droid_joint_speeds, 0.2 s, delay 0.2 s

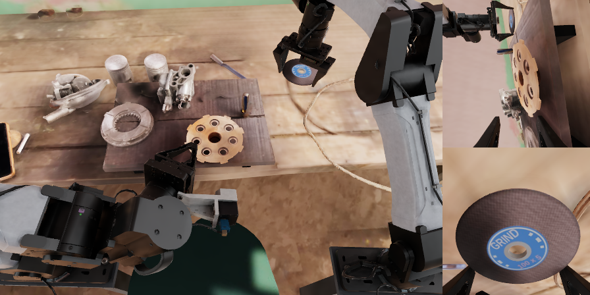R joints 15 147 141 -86 -2 47, 462 -180 54, -5 3 -100, -54 -84 0, 93. L joints -90 64 23 2 -63 56, 153 66 147, 90 -34 -28, -25 14 -96, 41. Camera -85 6 559, 53 1 -85, 3 -100 0

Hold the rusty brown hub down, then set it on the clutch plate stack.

[0.00, 0.00, 0.00, 0.00, 0.00, 0.00, 0.13, -0.06, 0.18, -0.13, 0.39, -0.08, 0.08, 0.58]
